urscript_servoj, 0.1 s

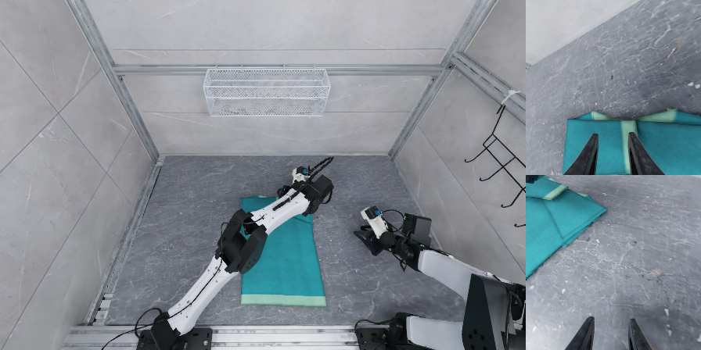R joints -13 78 26 1 -36 -35, 312 -279 65, 64 45 -63, 57 -82 -1, 30. L joints -49 151 135 -59 -50 -28, 469 -17 74, 69 39 -62, 2 -85 -52, 30. Camera -47 64 799, 64 0 -77, 0 -100 0
servoj([-0.2342, 1.3611, 0.4569, 0.0219, -0.6298, -0.6144]) # right
rq_move(174) # right
servoj([-0.8536, 2.6291, 2.3618, -1.0248, -0.8813, -0.4942]) # left
rq_move(174) # left

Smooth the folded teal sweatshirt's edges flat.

rq_move(175) # right
servoj([-0.8553, 2.6265, 2.3727, -1.0393, -0.8822, -0.5044]) # left
rq_move(173) # left
